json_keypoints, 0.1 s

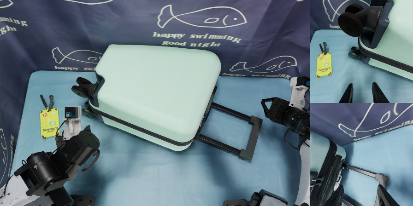R 307 -339 183, 67 30 -68, -7 -89 -45, 53. L 202 229 204, 77 1 -64, 3 -100 1, 30. Camera -79 10 1061, 40 1 -92, 3 -100 0
{"right": {"points": [227.2, -374.4, 265.0, 309.5, -306.3, 199.2, 304.8, -371.5, 166.5]}, "left": {"points": [109.6, 227.2, 281.1, 202.4, 204.0, 204.5, 201.1, 253.7, 204.0]}}

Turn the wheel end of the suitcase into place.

{"right": {"points": [227.0, -374.2, 264.9, 309.4, -307.0, 198.7, 304.6, -371.0, 166.7]}, "left": {"points": [124.0, 231.0, 299.1, 213.0, 202.7, 218.0, 206.0, 262.4, 211.9]}}
